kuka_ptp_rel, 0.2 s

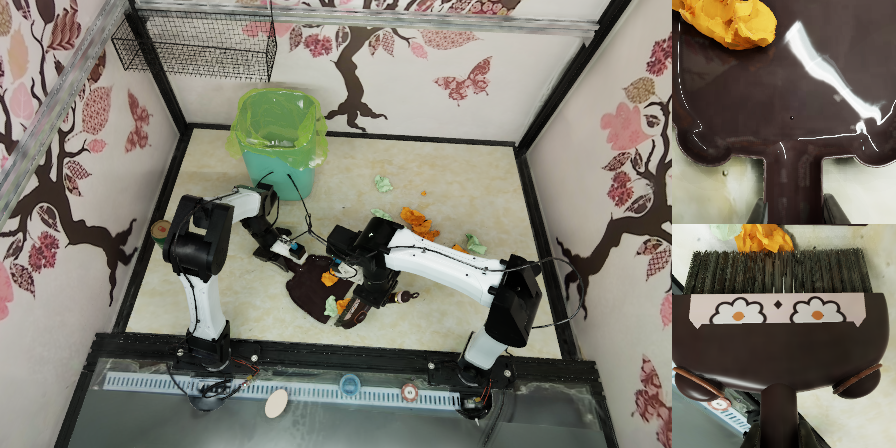R joints 62 97 83 -85 -1 2, 122 -70 144, -10 -13 -99, 87 -50 -2, 21. L joints -12 110 64 -56 33 112, 254 161 21, -29 -48 -83, -86 51 1, 29. Camera -177 28 983, 51 1 -86, 5 -100 2

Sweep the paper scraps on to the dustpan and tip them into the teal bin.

R: PTP_REL {A1 -0.30, A2 3.63, A3 4.47, A4 1.60, A5 0.21, A6 -0.60}
R: GRIP(0.0)
L: PTP_REL {A1 -0.04, A2 -0.01, A3 0.07, A4 0.00, A5 0.00, A6 -0.05}
L: GRIP(0.0)
